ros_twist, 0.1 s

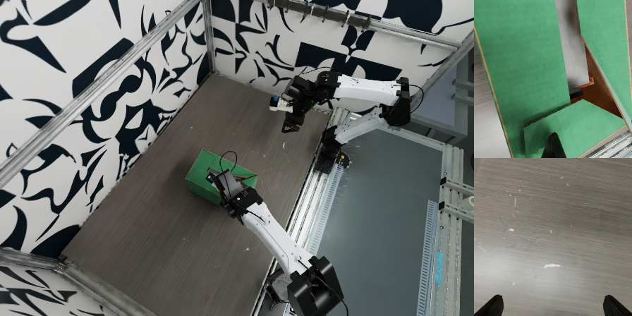R 218 -268 160, 34 6 -94, 18 -98 0, 84. L 265 106 154, 23 -42 -88, -21 -90 38, 0. Camera 127 384 944, 22 -45 -87, -90 -44 0

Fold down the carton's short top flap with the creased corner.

right_twist: {linear: {x: 0.000, y: 0.000, z: 0.000}, angular: {x: 0.00, y: 0.00, z: 0.00}}
right_gripper: {position: 0.084}
left_twist: {linear: {x: 0.005, y: -0.100, z: 0.068}, angular: {x: 0.04, y: -0.05, z: -0.07}}
left_gripper: {position: 0.000}
